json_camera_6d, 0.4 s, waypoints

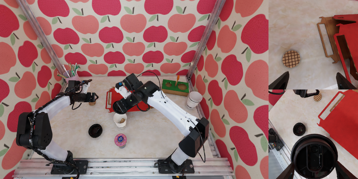R -65 93 715, -53 41 74, 66 -36 66, 70. L -303 57 926, 33 6 94, 94 -3 -33, 79. Camera 861, -2 -65 -76
{"right": {"position": [-0.065, 0.093, 0.715], "rotation": [-0.538, -0.839, 0.080, 0.657, -0.358, 0.664], "gripper": 0.070}, "left": {"position": [-0.303, 0.057, 0.926], "rotation": [-0.007, -0.998, 0.063, 0.943, -0.028, -0.332], "gripper": 0.079}}

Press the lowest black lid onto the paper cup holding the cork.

{"right": {"position": [-0.057, 0.115, 0.734], "rotation": [-0.708, -0.689, 0.154, 0.654, -0.557, 0.513], "gripper": 0.064}, "left": {"position": [-0.346, 0.079, 0.984], "rotation": [0.053, -0.983, 0.178, 0.997, 0.041, -0.069], "gripper": 0.080}}
